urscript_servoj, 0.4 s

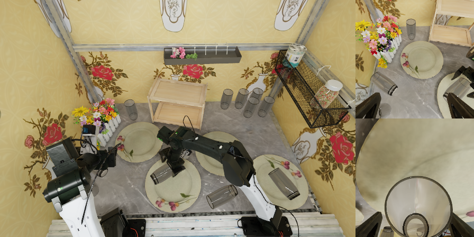R joints 53 133 115 -65 -19 109, 250 109 55, -19 29 -94, -82 -57 -1, 90. L joints 28 46 74 -70 25 19, 205 336 321, 79 -3 -61, -4 -100 1, 91. Camera -125 61 887, 64 0 -77, -2 -100 -1
servoj([0.9277, 2.3247, 2.0129, -1.1326, -0.3287, 1.8981]) # right
rq_move(1) # right
servoj([0.4971, 0.8061, 1.2850, -1.2142, 0.4318, 0.3366]) # left
rq_move(0) # left

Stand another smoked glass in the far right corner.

servoj([0.9370, 2.3387, 1.9737, -1.0910, -0.3302, 1.9116]) # right
rq_move(0) # right
